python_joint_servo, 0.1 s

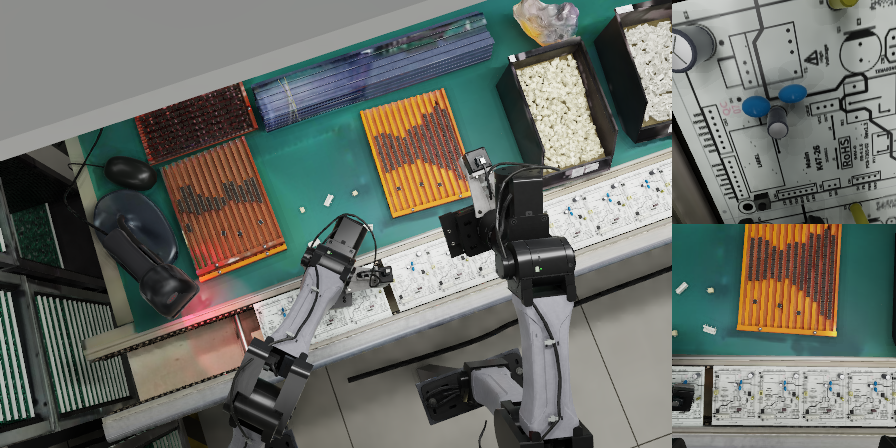R joints -13 77 98 -83 -5 -13, 280 -277 316, 46 -2 -89, 1 -100 2, 92. L joints -44 121 83 -53 4 57, 266 -37 6, -7 -2 -100, -98 20 7, 26. Camera 149 -5 1337, 18 -6 -98, -33 -94 0
right.servo_j([-0.228, 1.346, 1.710, -1.451, -0.079, -0.221])
right.gripper.move(0.092)
left.servo_j([-0.771, 2.116, 1.447, -0.927, 0.072, 0.997])
left.gripper.move(0.026)

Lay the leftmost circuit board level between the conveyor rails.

left.servo_j([-0.771, 2.102, 1.452, -0.930, 0.031, 0.995])
